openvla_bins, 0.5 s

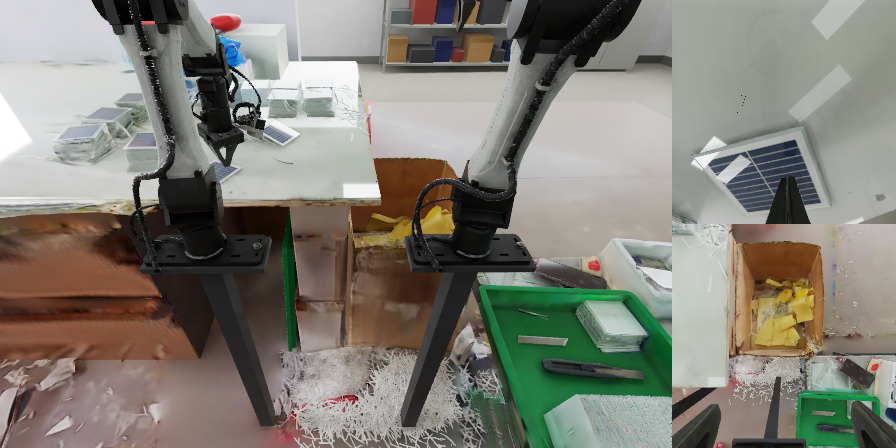R 273 -363 591, 1 37 93, 100 -2 0, 92. L -269 -153 798, -6 75 66, 69 51 -52, 0. Camera 1205, 0 -77 -64

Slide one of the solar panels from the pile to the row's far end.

128 128 128 128 128 128 252 128 138 137 129 128 128 0
